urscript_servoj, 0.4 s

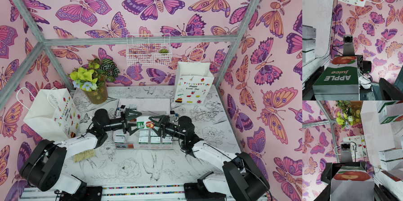R joints 28 72 27 38 -33 95, 282 -50 225, 47 87 -11, -19 -2 -98, 50. L joints -27 86 38 45 53 -96, 284 8 241, 17 -98 -4, 16 -1 99, 88. Camera -133 -40 919, 62 -1 -78, -3 -100 -1
servoj([0.4862, 1.2630, 0.4781, 0.6549, -0.5817, 1.6527]) # right
rq_move(116) # right
servoj([-0.4750, 1.5068, 0.6653, 0.7844, 0.9183, -1.6697]) # left
rq_move(13) # left

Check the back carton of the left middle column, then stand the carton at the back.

servoj([0.4848, 1.2445, 0.4802, 0.6593, -0.5756, 1.6073]) # right
rq_move(147) # right
servoj([-0.3269, 1.4432, 0.5939, 0.7589, 1.0677, -1.6554]) # left
rq_move(0) # left
